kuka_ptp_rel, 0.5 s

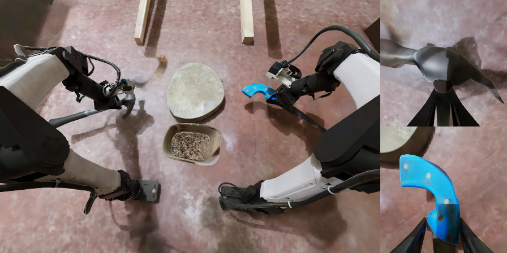R joints -23 113 89 -61 -22 -71, 388 -315 100, 23 32 -92, 76 -64 -3, 54. L joints 23 105 78 -64 13 89, 320 314 93, 7 -20 -98, -91 -41 1, 22. Camera 72 -16 599, 32 5 -95, 7 -100 -3

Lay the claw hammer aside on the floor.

R: PTP_REL {A1 -0.53, A2 4.67, A3 -8.23, A4 12.52, A5 -0.22, A6 -0.40}
R: GRIP(13.0)
L: PTP_REL {A1 -0.03, A2 5.34, A3 -9.49, A4 14.21, A5 0.20, A6 -0.20}
L: GRIP(0.0)
